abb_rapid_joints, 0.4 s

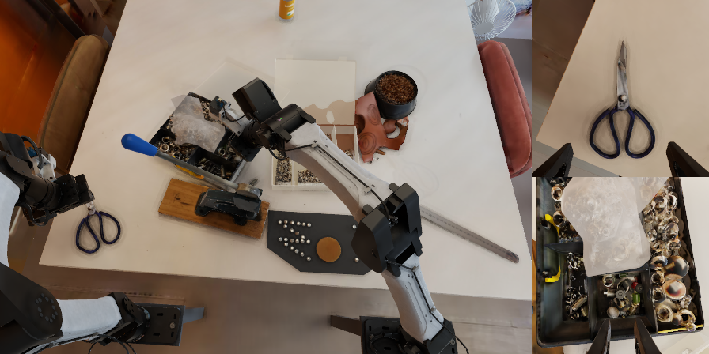R joints 42 138 128 -48 -10 -16, 426 108 101, 27 48 -84, 87 -50 -1, 23. L joints 34 89 64 -58 0 4, 244 476 92, 11 8 -99, 49 -87 -1, 85. Camera 58 25 779, 38 1 -93, 5 -100 1
T_ROB_R: MoveAbsJ [41.6,138.3,127.7,-47.6,-9.9,-15.6], vmax, fine, tool0;
T_ROB_R: g_MoveTo 23.0;
T_ROB_L: MoveAbsJ [34.2,88.7,64.3,-57.9,-0.1,4.4], vmax, fine, tool0;
T_ROB_L: g_MoveTo 84.9;

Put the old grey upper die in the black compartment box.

T_ROB_R: MoveAbsJ [42.4,135.6,129.2,-62.1,-5.0,-11.6], vmax, fine, tool0;
T_ROB_R: g_MoveTo 47.8;
T_ROB_L: g_MoveTo 85.1;
